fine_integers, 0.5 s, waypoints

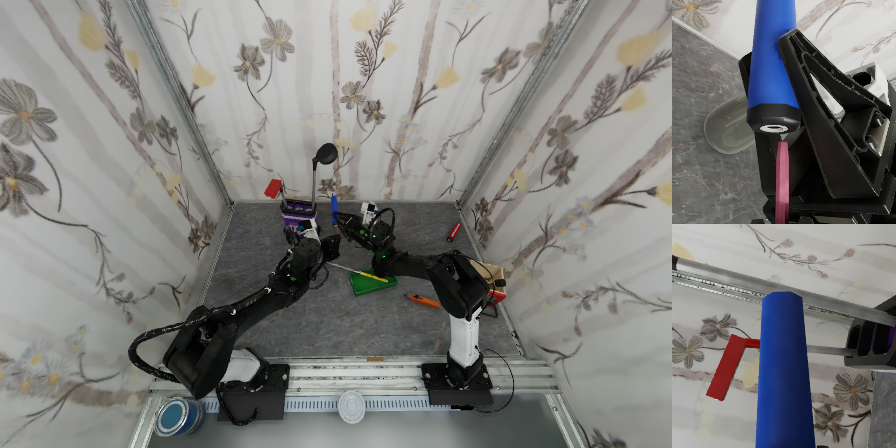R 450 58 244, 66 75 11, 25 -7 -97, 24. L 364 62 232, 82 -51 -26, -17 -65 74, 14. Camera -112 73 897, 63 -2 -78, -1 -100 1
45028,5819,24383,-14644,3620,-7751,2448,36356,6169,23230,19820,3207,11566,1403

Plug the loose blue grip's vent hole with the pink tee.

45027,5817,24388,-14656,3626,-7761,0,36579,6498,22847,19852,3236,11564,0
